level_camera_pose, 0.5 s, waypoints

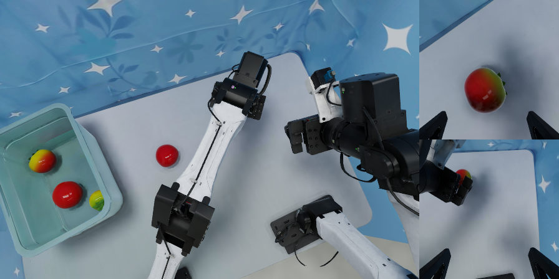R 215 510 174, -14 87 47, 96 0 28, 94. L 78 664 294, 9 92 38, 96 2 -27, 94. Camera 754, 0 96 26, 100 0 0
R554628293486587547596500528094 L519666324509592538596502473094

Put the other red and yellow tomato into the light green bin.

L520680330509592538596502473095
